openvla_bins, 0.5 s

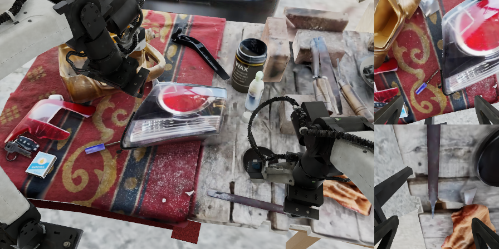R 237 157 647, -1 58 81, 24 -79 57, 93. L -149 -90 671, 11 38 92, 88 39 -27, 93. Camera 696, 0 -58 -81

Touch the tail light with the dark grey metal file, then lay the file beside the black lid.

129 128 128 128 128 128 254 128 128 128 128 128 128 255
